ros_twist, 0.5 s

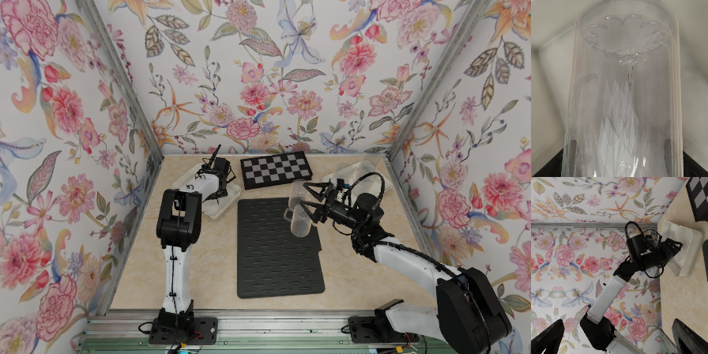R 325 -69 271, 55 83 -1, 0 -1 -100, 91. L 498 295 32, 37 39 -85, 45 -87 -20, 75. Camera -121 59 901, 64 -1 -77, -1 -100 0

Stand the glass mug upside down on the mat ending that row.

right_twist: {linear: {x: -0.001, y: 0.000, z: -0.002}, angular: {x: 0.01, y: -0.01, z: 0.00}}
right_gripper: {position: 0.092}
left_twist: {linear: {x: -0.005, y: 0.000, z: 0.098}, angular: {x: 0.12, y: -0.04, z: -0.20}}
left_gripper: {position: 0.035}
